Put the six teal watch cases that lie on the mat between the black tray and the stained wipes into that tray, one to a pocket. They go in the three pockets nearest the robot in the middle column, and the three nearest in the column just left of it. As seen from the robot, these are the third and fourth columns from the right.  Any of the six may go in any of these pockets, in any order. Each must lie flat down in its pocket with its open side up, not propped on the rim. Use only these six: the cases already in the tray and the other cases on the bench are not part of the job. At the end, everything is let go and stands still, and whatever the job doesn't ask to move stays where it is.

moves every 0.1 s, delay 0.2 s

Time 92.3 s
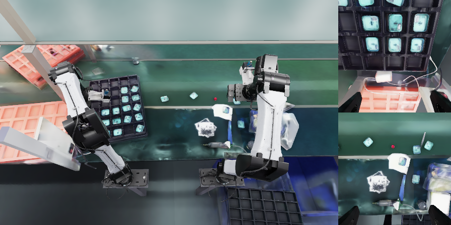C560 R575660358499590544600501501095 L409687357500600499520499402094

L501498500
hold
hold
hold
hold
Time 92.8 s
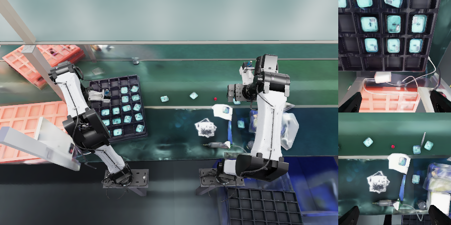C560 R575660358499590544600501501095 L409687356500600499519499402094

hold
hold
hold
hold
hold
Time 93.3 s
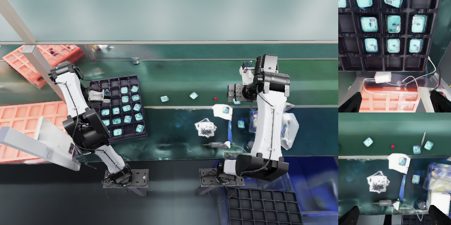C560 R575660358499590544600501501095 L409687356500600499519499402094

hold
hold
hold
hold
hold
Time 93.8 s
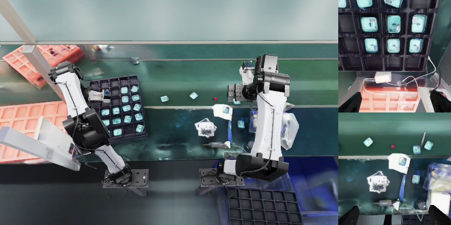C560 R575660358499590544600501501095 L409687356500600499519499402094

done
